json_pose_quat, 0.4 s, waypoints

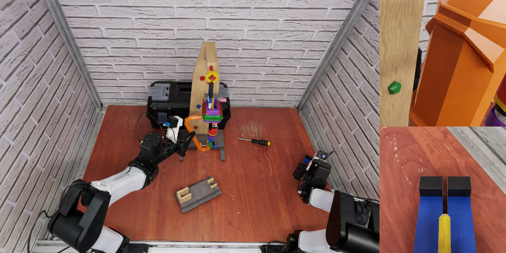R 320 -461 60, 70 -44 -56, -51 -86 2, 59. L 375 56 237, 67 -74 -7, -71 -67 22, 16. Camera -116 65 887, 63 -1 -78, 1 -100 1
{"right": {"position": [0.320, -0.461, 0.060], "rotation": [0.136, 0.852, -0.230, 0.449], "gripper": 0.059}, "left": {"position": [0.375, 0.056, 0.237], "rotation": [0.344, 0.698, -0.217, 0.590], "gripper": 0.016}}

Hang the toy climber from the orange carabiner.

{"right": {"position": [0.340, -0.471, 0.104], "rotation": [0.147, 0.808, -0.230, 0.523], "gripper": 0.018}, "left": {"rotation": [0.340, 0.699, -0.218, 0.590], "gripper": 0.001}}
